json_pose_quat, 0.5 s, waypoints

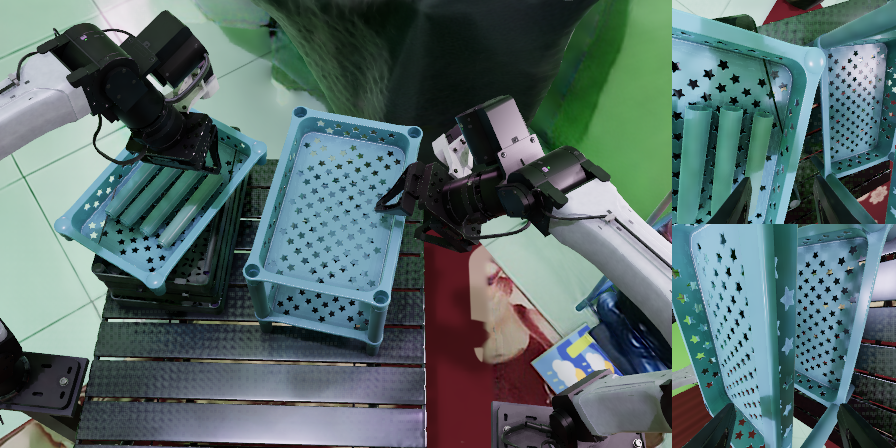R 216 -139 198, 8 67 -74, -10 -73 -68, 74. L 272 142 196, 10 -29 -95, -23 -94 26, 46. Camera -220 -93 988, 47 5 -88, 11 -99 0
{"right": {"position": [0.216, -0.139, 0.198], "rotation": [0.363, -0.930, 0.062, -0.021], "gripper": 0.074}, "left": {"position": [0.272, 0.142, 0.196], "rotation": [0.139, 0.982, -0.106, 0.067], "gripper": 0.046}}

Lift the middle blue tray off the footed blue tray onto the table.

{"right": {"position": [0.214, -0.195, 0.219], "rotation": [0.382, -0.921, 0.068, -0.030]}, "left": {"position": [0.228, 0.054, 0.239], "rotation": [0.306, 0.940, -0.007, 0.150], "gripper": 0.056}}
